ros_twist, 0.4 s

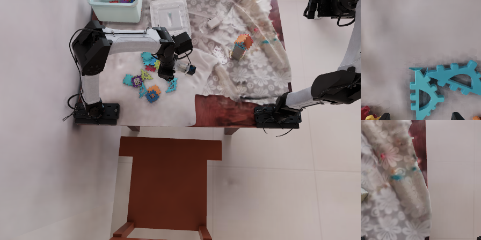R 280 -447 302, 46 -1 -89, 1 -100 2, 95. L 171 79 41, -1 -3 -100, -98 22 1, 53. Camera -272 11 917, 26 2 -97, 3 -100 -1

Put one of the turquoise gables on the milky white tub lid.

right_twist: {linear: {x: 0.000, y: 0.000, z: 0.000}, angular: {x: 0.00, y: 0.00, z: 0.00}}
right_gripper: {position: 0.095}
left_twist: {linear: {x: -0.010, y: 0.014, z: -0.049}, angular: {x: -0.01, y: 0.00, z: 0.02}}
left_gripper: {position: 0.054}
